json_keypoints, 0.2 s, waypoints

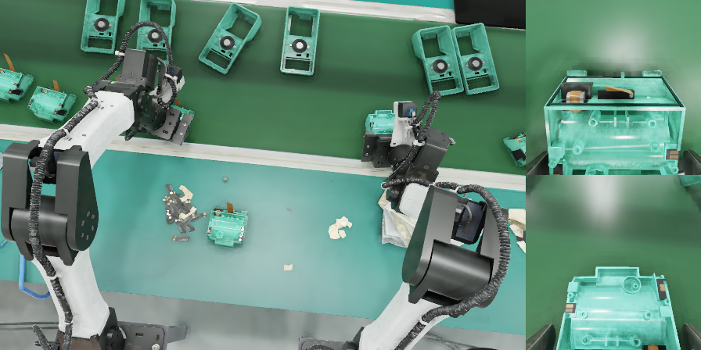R 486 -299 23, 82 11 -56, 13 -99 0, 93. L 462 197 23, 29 -10 -95, -31 -95 1, 93. Camera 66 -42 865, 33 2 -94, 9 -100 1
{"right": {"points": [387.9, -311.9, 90.8, 478.7, -242.4, 23.5, 493.8, -354.7, 23.3]}, "left": {"points": [427.1, 209.0, 137.5, 444.9, 143.2, 23.8, 479.6, 250.5, 23.0]}}

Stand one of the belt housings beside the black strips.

{"right": {"points": [379.4, -311.5, 103.1, 466.8, -241.1, 32.0, 481.2, -354.2, 29.3]}, "left": {"points": [433.7, 209.2, 132.5, 453.8, 142.0, 19.7, 489.8, 250.0, 19.2]}}
